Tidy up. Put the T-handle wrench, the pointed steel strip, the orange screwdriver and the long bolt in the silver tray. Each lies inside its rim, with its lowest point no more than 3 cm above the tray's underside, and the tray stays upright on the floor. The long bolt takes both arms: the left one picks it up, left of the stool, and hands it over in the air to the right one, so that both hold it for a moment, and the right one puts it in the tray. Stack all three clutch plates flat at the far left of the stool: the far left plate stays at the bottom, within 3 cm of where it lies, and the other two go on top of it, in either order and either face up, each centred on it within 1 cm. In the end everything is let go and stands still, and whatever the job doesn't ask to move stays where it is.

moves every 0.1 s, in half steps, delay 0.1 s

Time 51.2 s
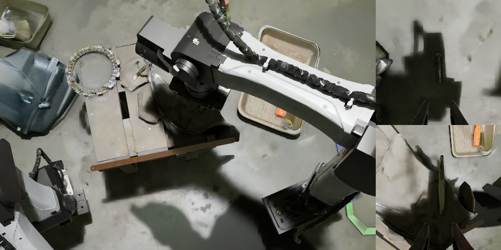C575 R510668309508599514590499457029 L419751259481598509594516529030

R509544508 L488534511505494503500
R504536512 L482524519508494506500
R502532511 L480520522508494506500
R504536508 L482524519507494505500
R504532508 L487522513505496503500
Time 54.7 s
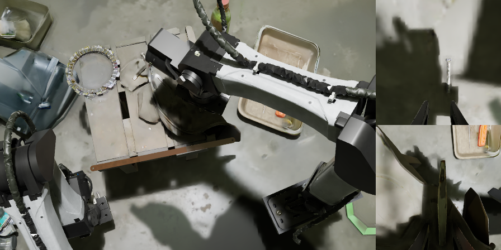C575 R511681312507599515590500457029 L436756254492599512593504535030

R507514497 L507524525508496496500
R507514497 L507520525508498496500
R507514497 L507518522507498497500
R507514497 L507516515507500497500
R507514497 L507516512505500496500
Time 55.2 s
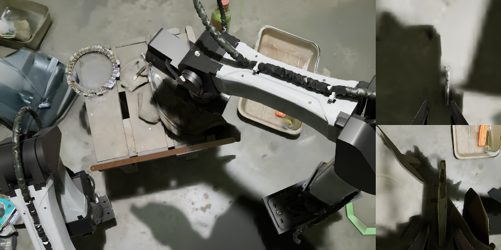C575 R511681312507599515590500457029 L437760256492599513593503537030

R507514497 L505516513505500496500
R507514497 L506512516505498496500
R507514497 L505506513505500496500
R507514497 L505502511
R507514497 L506502509
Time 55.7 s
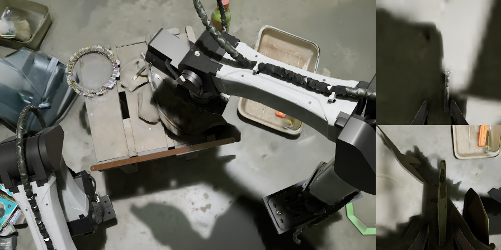C575 R511681312507599515590500457029 L437763256492599513593502537030

R507514497 L506502509
R507514497 L506502509
R507514497 L504502508
R507514497 L504502505
R507514497 L502500504
R507514497 L502500504
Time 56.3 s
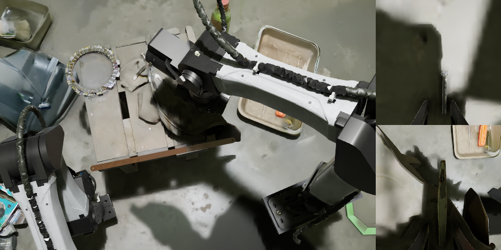C575 R511681312507599515590500457029 L437763257494599514593501537030

R507514497
R507514497
R507514497
R507514497
R507514497 L506500499
R507514497 L511500495
R507514497 L511502495
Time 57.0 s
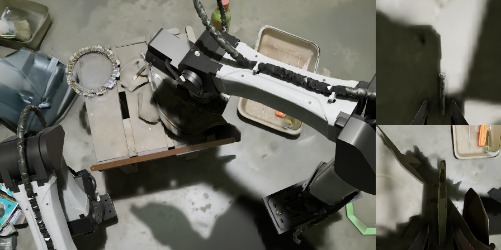C575 R511681312507599515590500457029 L438763257494599515593500537030

R507514497 L505504493
R507514497 L501504491
R507514497 L500504493
R507514497498498499495 L501504491497498501495
R507514497498498499495 L501504491497498501495
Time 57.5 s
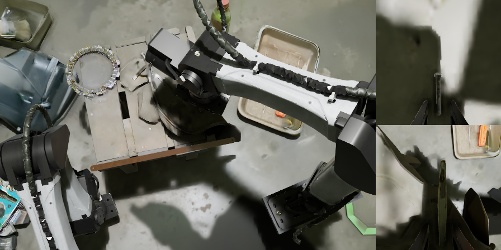C575 R511681312507599515590500457028 L439763258494598516593500537029

R507514497498500496492 L501504491497500501492
R509512497498500496492 L501504491497500501492
R511512495496500495492 L501504491496500499492
R509512494496500495492 L501504491496500499492
R508512496498500496493 L501504491496500499492
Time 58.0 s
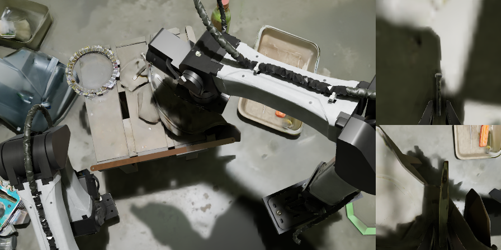C575 R511681312507599516591501458016 L439763258493598517593500538018

R506510495498500496494 L501504491496500499494
R505510496497500498495 L504502491496500499495
R502508497498500499495 L502502489496500499495
R502508497498500499495 L504502491496502499495
R502508497498500499495 L502502489496502499495
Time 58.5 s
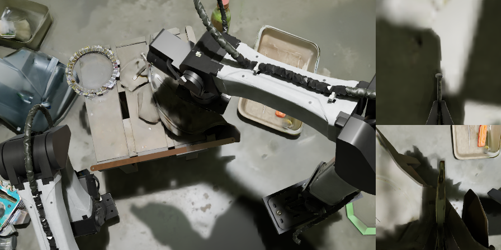C575 R512681312508599515591500458008 L438763258493598517592500538005

R502508497498500499506 L502502489
R502508497 L504502491
R502508497 L502502489496502499506
R502508497 L503502492
R502508497 L502502494
R502508497 L502502494
R502508497 L502502494
R502508497 L502502494
R502508497 L502502494
R502508497 L502502494
R501500498500500500500 L504482491
R501492498502500504500 L503462488
R501480498504500508500 L507432483
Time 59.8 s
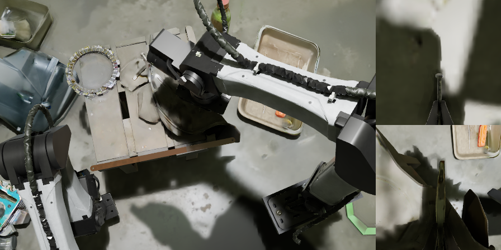C575 R512681312508599515591500458008 L439763257493599516593500538005

R498470499506500509500 L503408492
R498466499507500512500 L500412507
R498454499510500514500 L495414507
R497444501512500518500 L496414495
R496440502514500519500 L495414489
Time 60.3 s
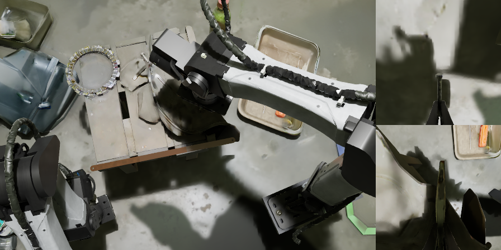C575 R512679311505598517590503458008 L439747256493598516593500537005

R513452513510500514500 L491412492501496498500
R528464526505498506500 L489414488499496497500
R536474532 L488420482499496497500
R541476533503496499500 L485420487502496497500
R540474530503494499500 L482422488502496494500
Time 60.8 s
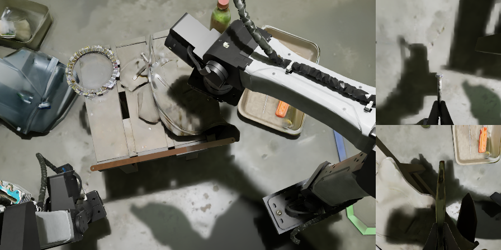C575 R516675315502598520589508456008 L438731258493597521592498539005

R538472529504492501500 L481424492503496495500
R539472532503492502500 L477420506508498496500
R539470532503492502500 L475416512509500497500
R536472532503492502500 L473420515511498498500
R536470532503492502500 L472416520513500499500
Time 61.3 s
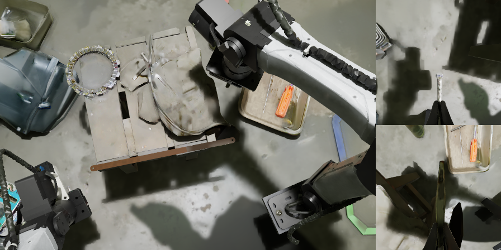C575 R526674322505598519590504456008 L433716258494596526590494544005

R534470535506492502500 L472414520514500500500
R533468537506492502500 L471414521514498500500
R531470540506490502500 L469410525518498502500
R533472544506490502500 L467406526519498504500
R530476545505492503500 L467408526519498504500
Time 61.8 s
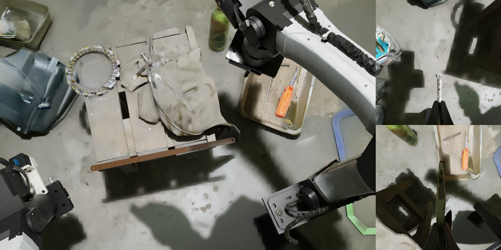C575 R536674329508598517590500457008 L427700262494594532588490547005

R530484545503492502500 L470404530522500503500
R529488546503490502500 L473400532525500503500
R525490544506490502500 L476402532525500503500
R526494547506490502500 L484396538528498502500
R524496550508490503500 L492394540530498502500
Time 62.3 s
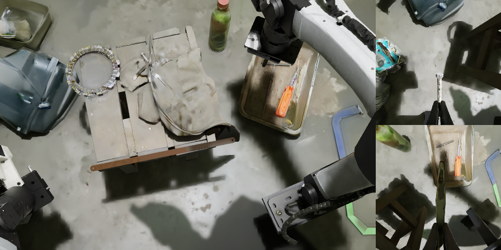C575 R546675335510598515591497458008 L422685267494591541586485548005

R523500552508492503500 L496396541532498500500
R523508555509492504500 L511398544532498495500
R522514556509492504500 L524400550536498490500
R517512550508492506500 L525412544533498491500
R519528547508490506500 L537420545532500488500
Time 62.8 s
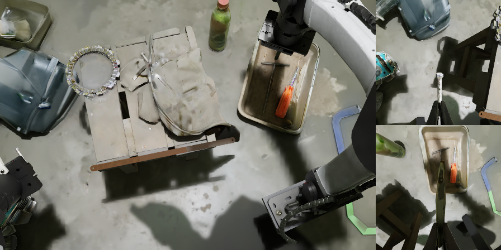C575 R553679340512598513591495460008 L422673273496586550585476547005

R517540546508490506500 L544424545532500485500
R518556544507490505500 L555426547532500481500
R514566543507492505500 L558428550534502479500
R506568541509492504500 L561430549534502479500
R502568540511492505500 L563432553535502478500
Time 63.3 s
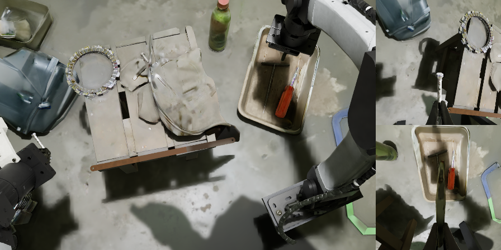C575 R560692345511599511593493463008 L434666280510581558581460542005

R496568538513492506500 L565436554533502477500
R494570537513492506500 L564440551531502475500
R491572535514494507500 L565446550527502475500
R486572534514494507500 L568452546524504473500
R486570534514494507500 L568458546522504471500
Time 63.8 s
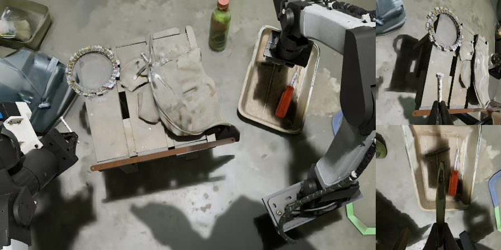C575 R562708346511599509594493466008 L447662286523574563576446536005

R485570536514496507500 L568462546520506470500
R485570536514496507500 L569464545518506471500
R483572535514496507500 L570464546518506471500
R485572533514496507500 L570462546516506472500
R485572533514496507500 L570458546516506472500
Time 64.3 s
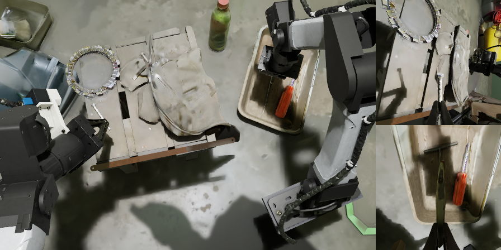C575 R561725346509599509595494468008 L461662292538568562566433532005

R485574533514496507500 L570458546515508471500
R485574533513496506500 L572454547516508470500
R486574534513496506500 L573448550518508471500
R486574534513496506500 L574438551520508470500
R486566539515498506500 L569434552519508472500
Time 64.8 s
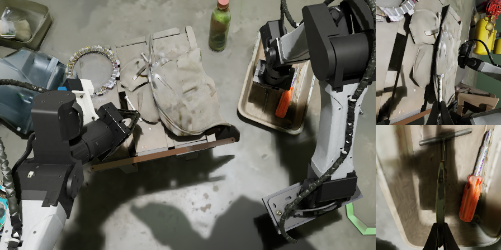C575 R561745344509599508595494470008 L477664298554563556556424533005

R484554545517498507500 L561430549521506473500
R483540549517498507500 L552432545520506478500
R483520549517498507500 L534436535521504483500
R486516546515498506500 L528438534522504486500
R487516540513498506500 L526440530521502488500
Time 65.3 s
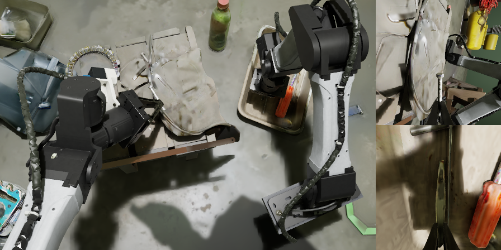C575 R561756344508599510595495470008 L487663303562557553548418532005

R488518535511498505500 L527442528521504488500
R488518531509500504500 L525442527520504489500
R488514531509500504500 L521442526520504489500
R488512531509500504500 L521442526520504489500
R488512531509500504500 L522444525520504489500
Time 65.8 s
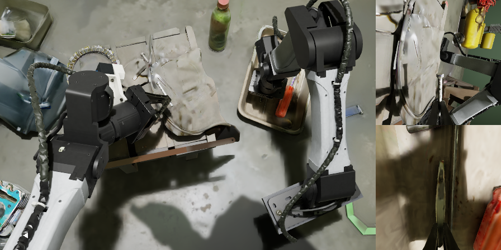C575 R561760345508599511595496471008 L491662304565555552545417532005

R488512531509500504500 L520446524521504490500
R490506529509500504516 L514446522520502492500
R488502528509500504516 L510446521522502493500
R489498526507500505511 L507444522522502493500
R490498525507500505500 L505446521521502495500
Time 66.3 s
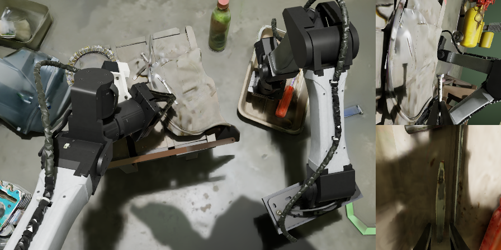C575 R560763346507599512595496471023 L493662305567554551543416532005

R490496525507500505500 L506446519521502495500
R490498522507500505500 L505448518521502495500
R492498519505500503500 L504454515518502495500
R493498514 L502464508514500497500
R495500507 L499474504511500498500
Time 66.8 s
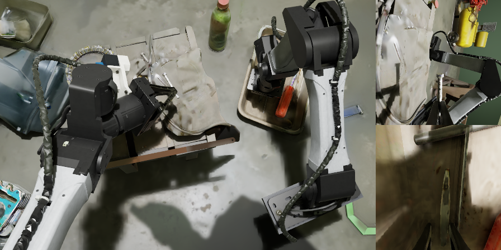C575 R560763348506599514596498471023 L494658308568550553542414527005

L500482500506500499500
L498488499
L498496499
hold
hold
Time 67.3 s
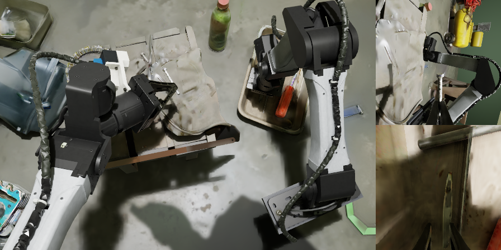C575 R559763349506599514596499471023 L494656308569548555542412524005

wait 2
R500476500501498503500
R500452500
R500408500502492508500
R497364512505488513500
R495336521509484518500
R495334518508480520500
R494344498504478519500
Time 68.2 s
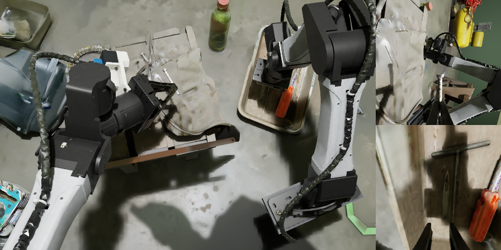C575 R559744350498598518596506474023 L494656308569548555542412525005

R492354483499478519500
R492356473498476518500
R491354474498476518500
R491350477499476519500
R490344486504476519500
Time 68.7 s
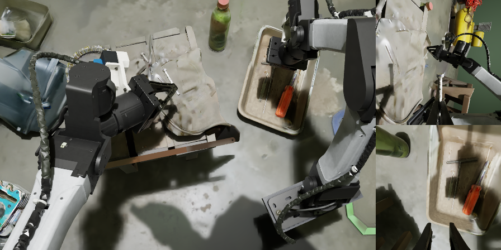C575 R559716351486597521597517484023 L494656308569548555542413525005

R489340488506476519505
R487340484508476520505
R480342476507474522500
R474342470509474523500
R461344458507472525500
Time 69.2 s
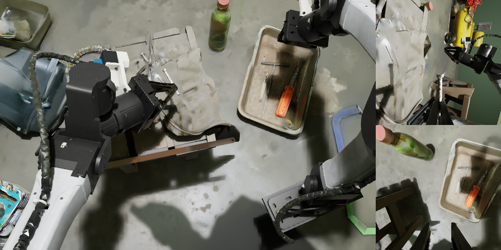C575 R559687352473593525596529496028 L494656308569548555542413525005

R451346452509470526500
R434354440510470528500
R421362431507470532500
R416386428506472531500
R412402430504472529500
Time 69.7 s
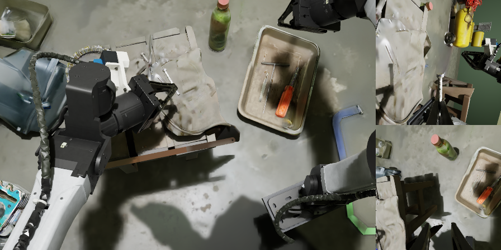C575 R550662346457587525590542511028 L494656308569548555542413525005

R417420433501476527500
R422428437500478524500
R423432440500480524500
R423436440499480526500
R421440438497482525505
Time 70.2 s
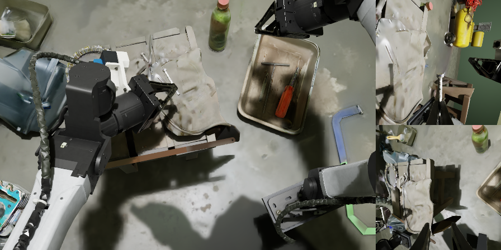C575 R535652336443581516581554522028 L494656308569548555542413525005

R421442438497482525505
R421446438495482525500
R422450437493484524500
R421458438489484524500
R420464440489482524500
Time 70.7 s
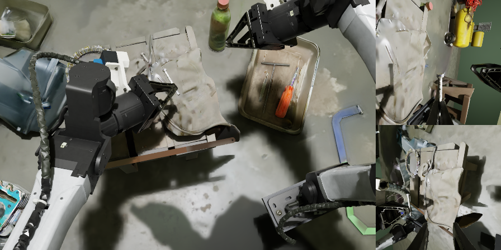C575 R520648326433575503572563527032 L494656308569548555542413525005

R420476447491484520500
R420488455492486519500
R421506463493490514500
R422518473495494511500
R428526485498498511500
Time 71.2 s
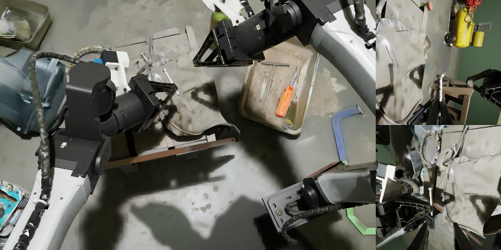C575 R507648317429570491565570529032 L494656308569548555542413525005

R437526493502502508500
R448522501504504508500
R464508507507504507500
R470504508507504507500
R474504506507502507500
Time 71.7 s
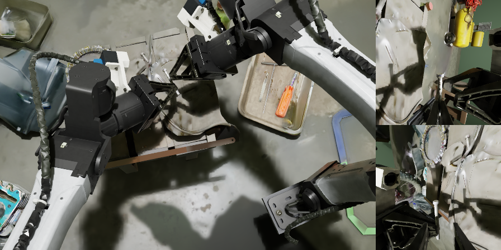C575 R496655314428568488563572527032 L494656308569548555542413525005

R474508502505500506500
R476508500505500503500
R478506500505500503500
R480504501505500503500
R481504499505500503500
